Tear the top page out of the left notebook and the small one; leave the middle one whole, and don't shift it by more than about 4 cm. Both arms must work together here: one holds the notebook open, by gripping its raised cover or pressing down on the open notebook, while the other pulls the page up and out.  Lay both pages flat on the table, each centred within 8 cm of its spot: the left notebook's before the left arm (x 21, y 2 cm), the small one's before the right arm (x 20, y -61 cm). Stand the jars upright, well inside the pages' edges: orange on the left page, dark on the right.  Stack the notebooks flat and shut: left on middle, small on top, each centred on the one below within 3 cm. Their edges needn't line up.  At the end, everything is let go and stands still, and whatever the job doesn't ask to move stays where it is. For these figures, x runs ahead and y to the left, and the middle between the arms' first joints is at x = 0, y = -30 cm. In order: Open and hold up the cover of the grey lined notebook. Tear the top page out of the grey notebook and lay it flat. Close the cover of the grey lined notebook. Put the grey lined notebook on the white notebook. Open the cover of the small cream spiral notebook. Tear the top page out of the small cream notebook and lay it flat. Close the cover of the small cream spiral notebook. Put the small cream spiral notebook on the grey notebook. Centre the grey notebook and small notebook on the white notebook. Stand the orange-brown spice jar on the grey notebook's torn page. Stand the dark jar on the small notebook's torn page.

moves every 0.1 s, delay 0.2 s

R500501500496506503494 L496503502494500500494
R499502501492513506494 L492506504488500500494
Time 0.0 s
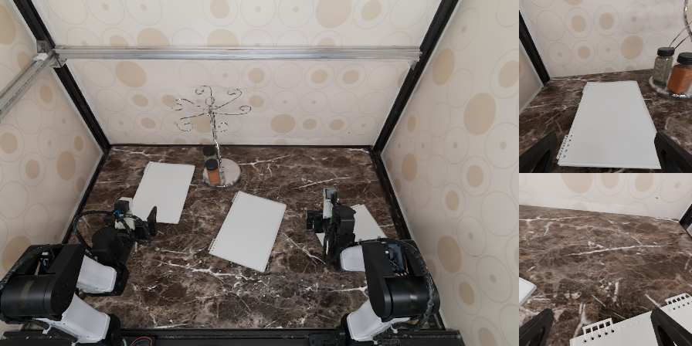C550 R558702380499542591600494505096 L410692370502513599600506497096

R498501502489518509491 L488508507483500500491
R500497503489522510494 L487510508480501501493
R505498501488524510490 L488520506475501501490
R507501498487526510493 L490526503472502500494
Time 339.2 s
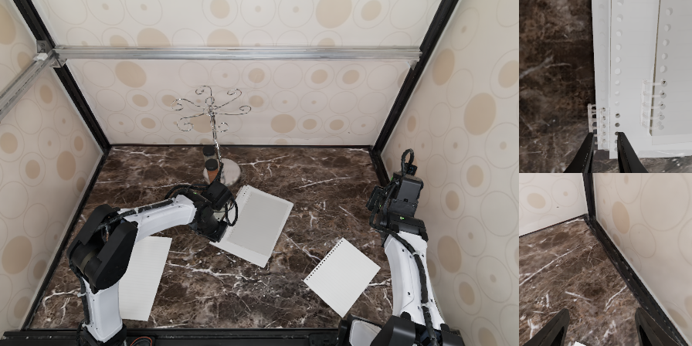C550 R597667365540558571587499452065 L467713357506598517591501459025

L481460529522502488510
L480477531523503488506
L484485533524504487509
L488482538527505486506
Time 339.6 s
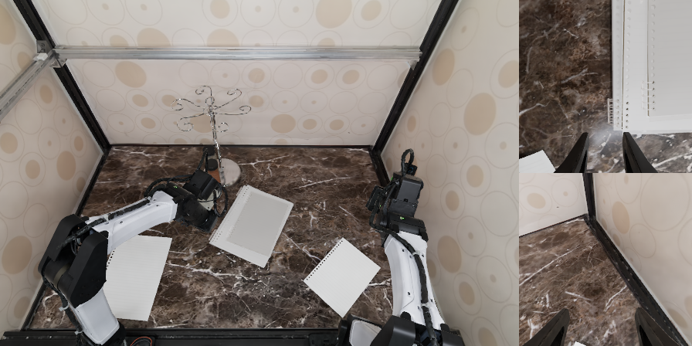C550 R597667365540558571587499452065 L461701363515593532591500459038

L491474542530506484509
L492469544532506483506
L493467545532506483509
L493466544533506483506
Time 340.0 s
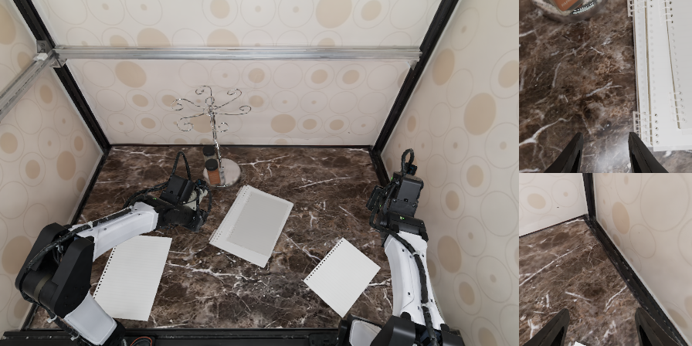C550 R597666365540558571587499452065 L453703370526583549590498456049

L494465545533507484509
L494465546534507484506
L499470550533507485508
L503479550530507486505
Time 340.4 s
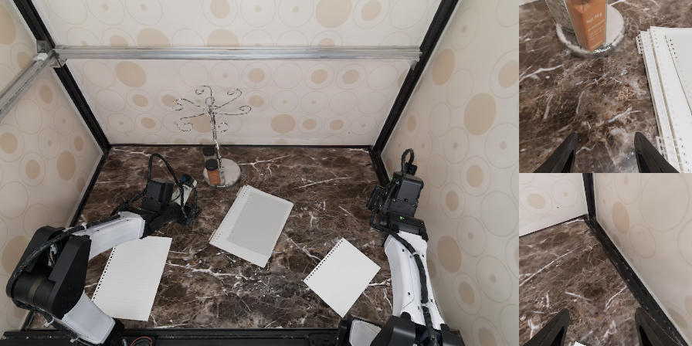C550 R597666365540558571587499452065 L448700380537565566589497454060

L507483538523506490500
L511483531518504492500
L513481528515503495500
L513485528512502496500
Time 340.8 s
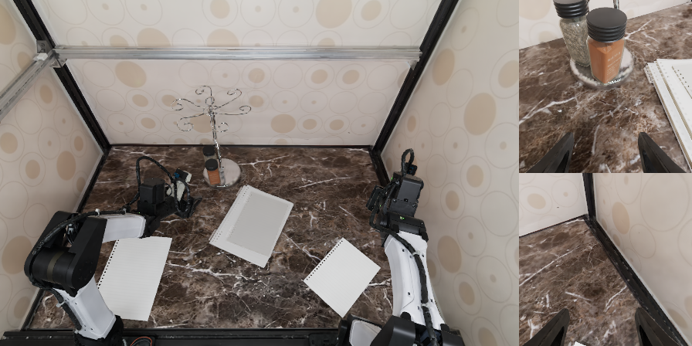C550 R597666365540558571587499452065 L448702391545549574586497450065

L510485523509502496500
L509485520508501497500
L510485518507501497500
L510488518507501497500
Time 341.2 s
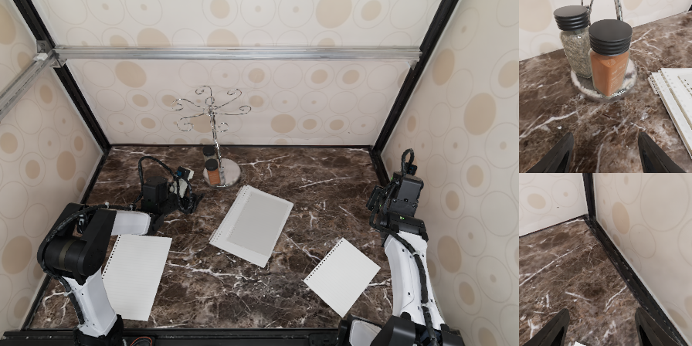C550 R597666365540558571587499452065 L449703396546546576586498449065

L510490517506501497500
L510491515505501497500
L510490516506500497500
L510489516506500497500
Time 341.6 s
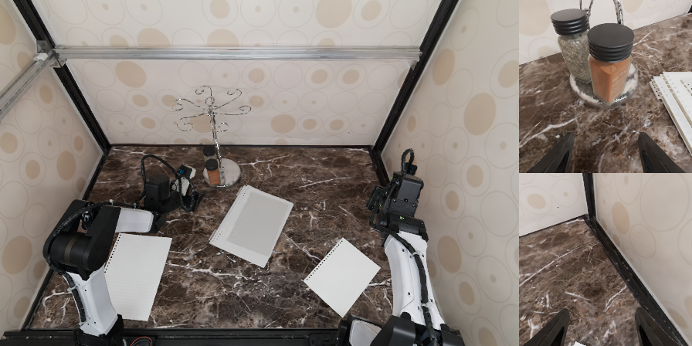C550 R597666365540558571587499452065 L450704399546545576586498449065

L508488514506500497500
L505487512505500498500
L504485511505499498500
L504486511505499498500
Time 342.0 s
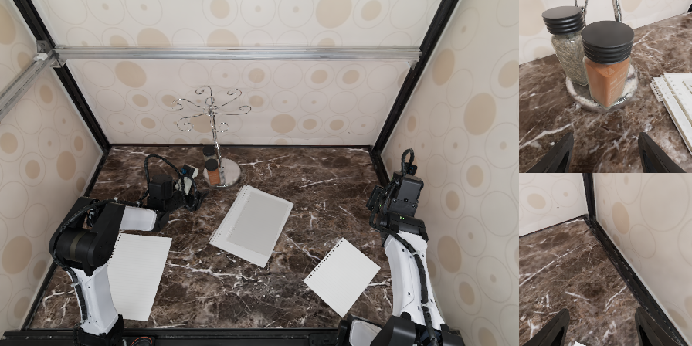C550 R597666365540558571587499452065 L452705400547544576585498448065

L503487510505499498500
L503487510505499498500
L503489508504499498500
L502493505503500498500
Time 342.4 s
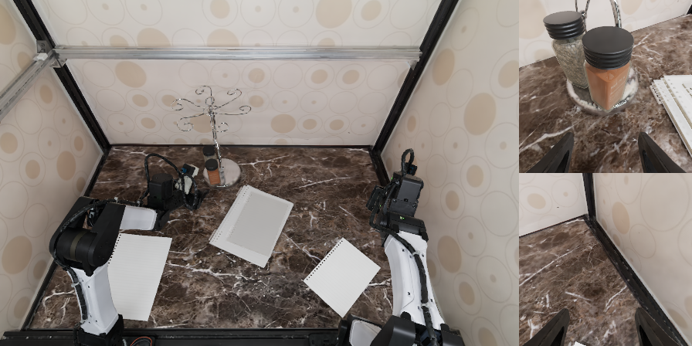C550 R597666365540558571587499452065 L452704401548542577585499448065

L501497502
hold
hold
hold
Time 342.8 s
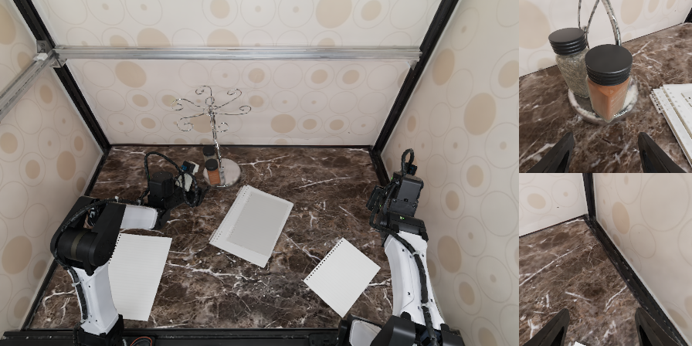C550 R597666365540558571587499452065 L453702403548540578585499448065

hold
L504501501500492500500
L508502501499485500500
L512502501499478500506
L511504501499475500506
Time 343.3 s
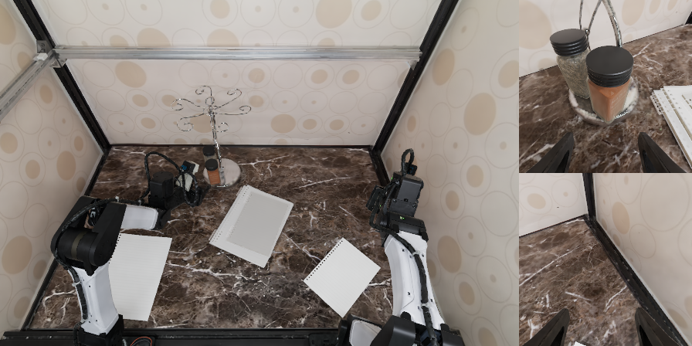C550 R597666365540558571587499452065 L455701403545539580588499452065

L504504509499474501505
L500504517500475501500
L496501524500481501500
L493503523499487501500
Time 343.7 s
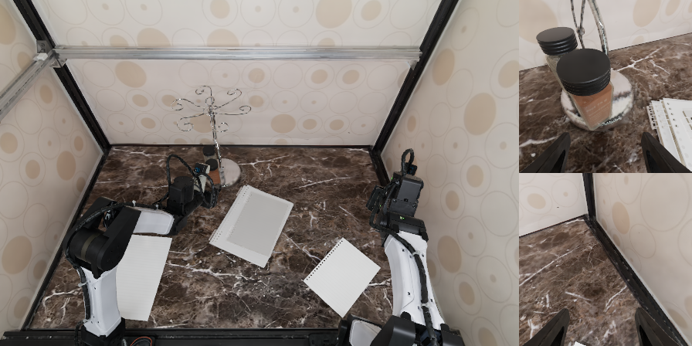C550 R597666365540558571587499452065 L462702404529539587595499469072

L492506516498492501500
L494508512497495502500
L497508510496497502500
L498507510497498502500
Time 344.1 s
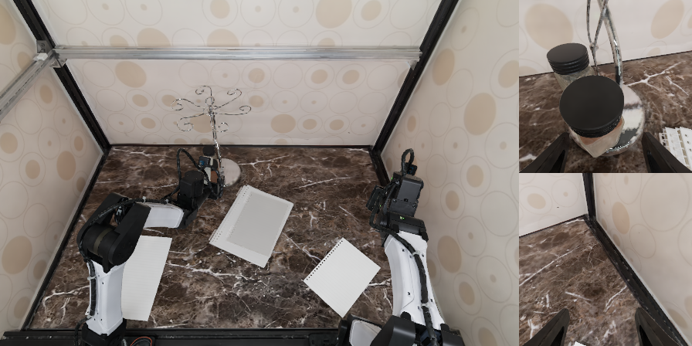C550 R597666365540558571587499452065 L463701411521537591597499478072

L497507509497498502500
L495508505497498502500
L495509505496498502500
L495507506497498502500
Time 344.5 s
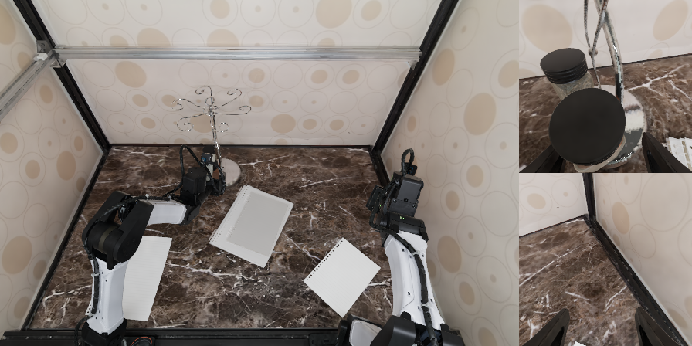C550 R597666365540558571587499452065 L464701414521537591598499478072

L495507508497498502500
L494507505497498502500
L493507503497498502500
L493507501497498502500
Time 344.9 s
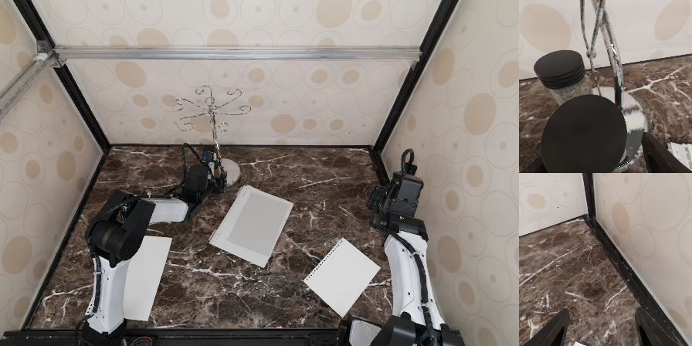C550 R597666365540558571587499452065 L465701416521537590598499478072

L493507501497498502500
L493506501497498502500
L493507500497498502500
L493506500
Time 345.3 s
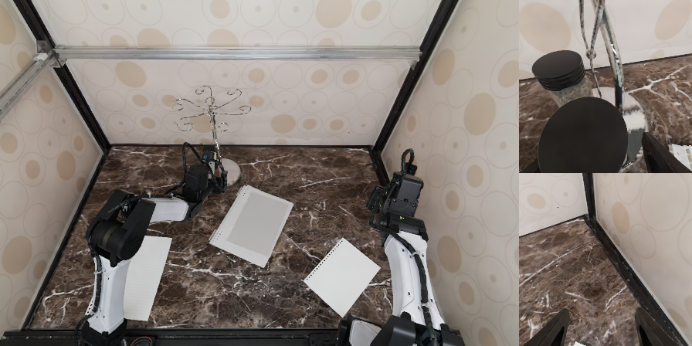C550 R597666365540558571587499452065 L465701416520538590598499478072

L495504500
L497502500
hold
hold
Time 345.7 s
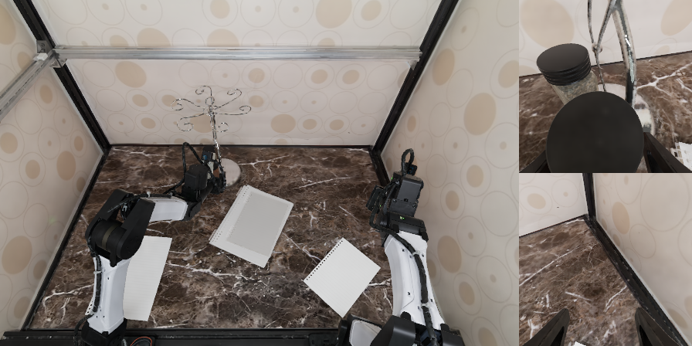C550 R597666365540558571587499452065 L463703416518540590598500480072

hold
hold
L499499501501500500492
L497499501501501500492
L497499501501501500484
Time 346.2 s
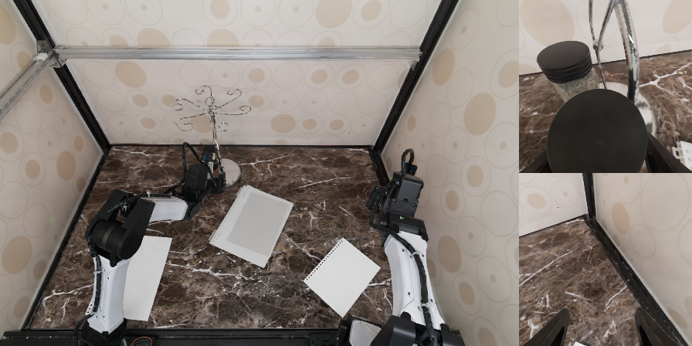C550 R597666365540558571587499452065 L463703416518541589598500480069

L498499501501501499484
L501499500501501499484
L503499499501501500484
L503499499501501500484
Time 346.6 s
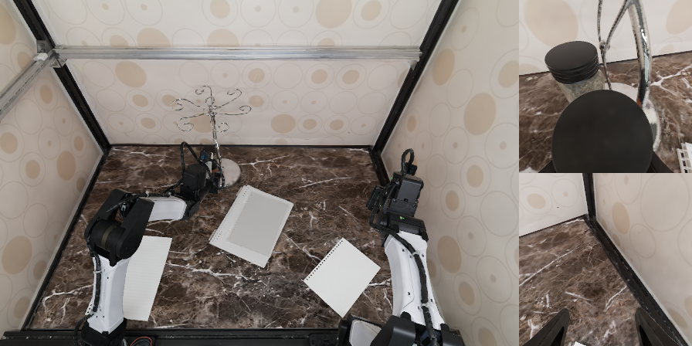C550 R597666365540558571587499452065 L461703417517541590598500481050

L503499499501501500492
L502499499501501500492
L502499499501501500492
L502499499
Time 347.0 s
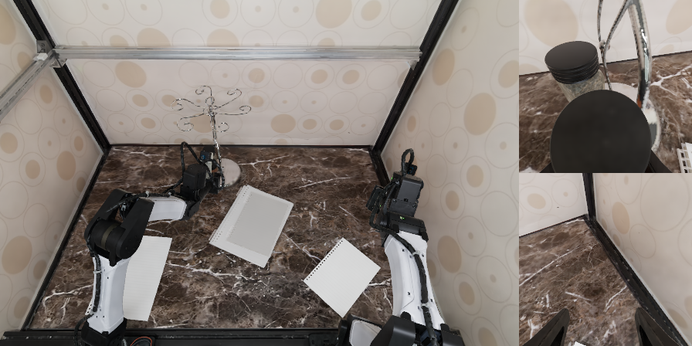C550 R597666365540558571587499452065 L461703417517541590598500481050

L502499499
L502499499
L502499499
hold
L500490497
L500480495
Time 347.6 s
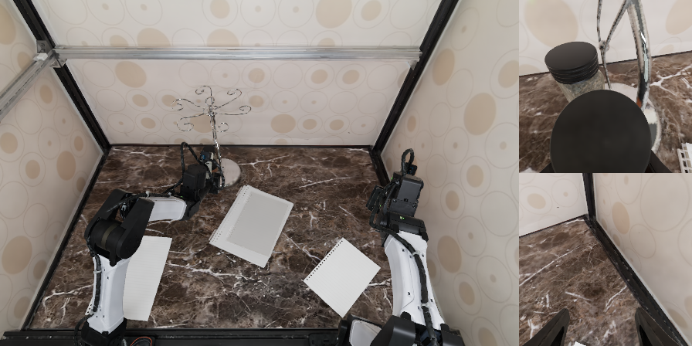C550 R597666365540558571587499452065 L461703417517540590598500481050

L497472486
L495465478
L492464467
L492464462503500498490
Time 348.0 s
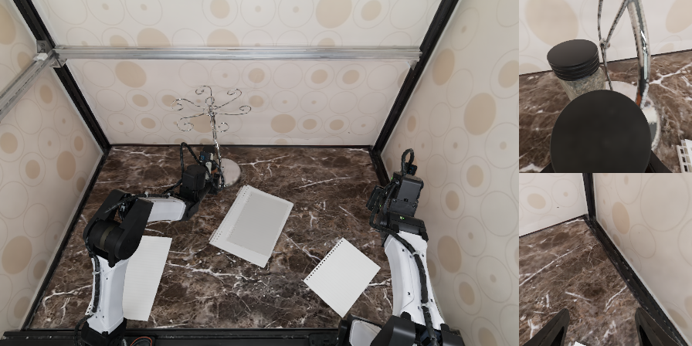C550 R597666365540558571587499452065 L460703413517543589598501481050

L494469467504500498490
L492472468505501497490
L489472469506501497490
L487471468506501497490
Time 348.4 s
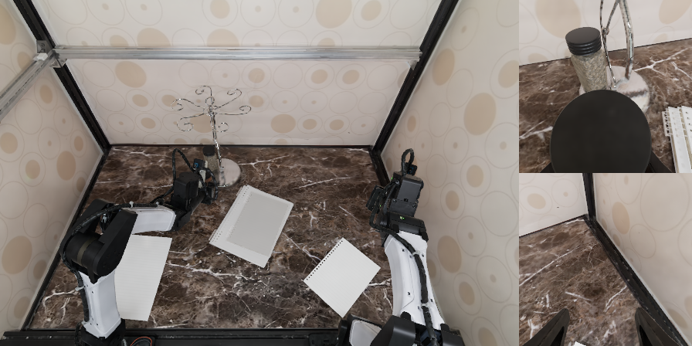C550 R597666365540558571587499452065 L457700401518546587598501479050

L485467470507503496490
L482466472508505495490
L480470469508507496490
L484473480508505496490
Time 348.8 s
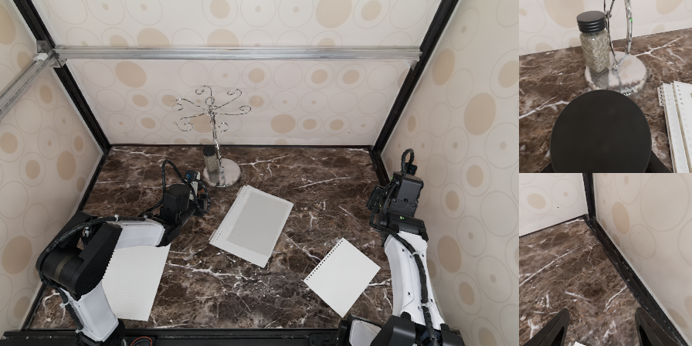C550 R597666365540558571587499452065 L452699388521547586597501476050

L483475480507506497490
L483475478507507497490
L477477471507508497490
L483477478507507497490
